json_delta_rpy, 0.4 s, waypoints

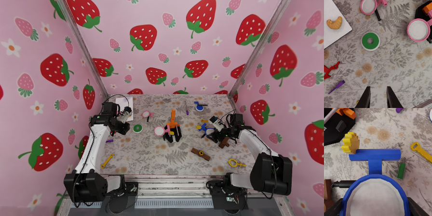R 300 -268 103, 41 44 -80, 67 -74 -6, 81. L 287 276 203, 39 -23 -89, -45 -89 3, 24. Camera -118 62 886, 63 0 -78, -1 -100 -1

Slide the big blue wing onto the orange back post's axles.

{"right": {"position": {"x": -42.5, "y": 61.0, "z": -2.9}, "rotation": {"roll": 3.8, "pitch": -3.1, "yaw": 22.8}, "grip": 0.42}, "left": {"position": {"x": -0.1, "y": -0.1, "z": -0.1}}}
